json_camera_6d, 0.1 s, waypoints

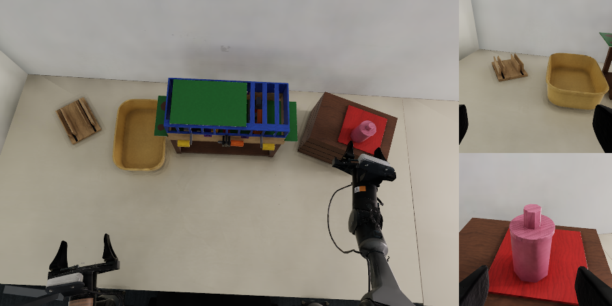R 375 -13 850, 22 -81 54, 97 25 -2, 70. L -363 224 770, -16 -87 47, 99 -15 6, 99. Camera 1002, 3 -28 -96
{"right": {"position": [0.375, -0.013, 0.850], "rotation": [0.115, -0.531, -0.839, 0.969, 0.245, -0.022], "gripper": 0.070}, "left": {"position": [-0.363, 0.224, 0.770], "rotation": [-0.017, -0.473, -0.881, 0.987, -0.151, 0.062], "gripper": 0.099}}

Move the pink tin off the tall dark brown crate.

{"right": {"position": [0.379, -0.039, 0.868], "rotation": [0.115, -0.533, -0.839, 0.969, 0.245, -0.023], "gripper": 0.070}, "left": {"position": [-0.363, 0.224, 0.769], "rotation": [-0.017, -0.473, -0.881, 0.987, -0.151, 0.062], "gripper": 0.099}}
